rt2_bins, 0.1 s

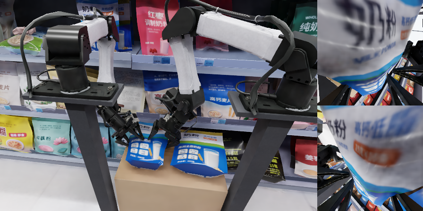R 150 60 -246, -15 56 -82, 0 -83 -56, 72. L 152 152 -257, -19 -71 -67, -1 -68 73, 69. Camera -362 3 282, 83 9 -56, 12 -99 1

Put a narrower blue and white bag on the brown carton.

0 126 115 123 118 131 124 24 126 134 127 136 129 126 26
